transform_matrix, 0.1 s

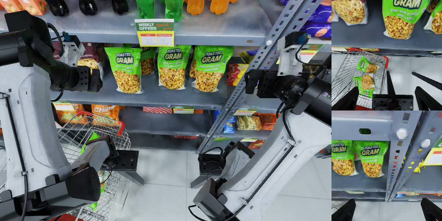R 190 -269 318, 85 1 -52, 2 -100 3, 95. L 174 271 273, 50 1 -87, 2 -100 0, 86. Camera -139 3 651, 51 2 -86, 5 -100 0
right matrix: 0.521 0.022 0.853 0.190 0.033 -0.999 0.005 -0.269 0.853 0.026 -0.522 0.318; gripper: 0.095
left matrix: 0.868 0.023 0.496 0.174 0.019 -1.000 0.013 0.271 0.496 -0.002 -0.868 0.273; gripper: 0.086

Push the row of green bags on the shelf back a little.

left matrix: 0.826 -0.016 0.564 0.182 -0.017 -1.000 -0.004 0.263 0.564 -0.006 -0.826 0.249; gripper: 0.078
